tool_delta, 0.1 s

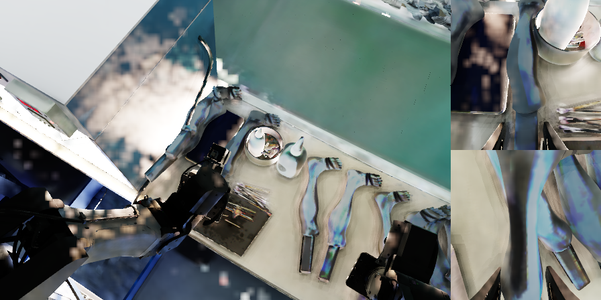R 285 717 49, 26 95 15, 82 -13 -56, 47. L -19 738 251, 33 71 62, 89 -1 -46, 42. Camera 756, 0 91 41, 100 0 0

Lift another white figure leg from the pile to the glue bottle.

R509500463502499500532 L498501498500499501458
